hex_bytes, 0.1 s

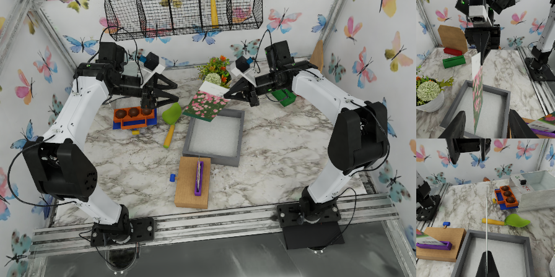R 47 596 508, -94 35 -5, -2 10 100, 0. L -117 542 476, 94 34 9, 11 -3 -99, 49. Camera 860, -2 86 51, 100 3 0

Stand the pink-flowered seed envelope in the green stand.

7BF87370A7337B1872FFF77D7E975B8517E87EA783
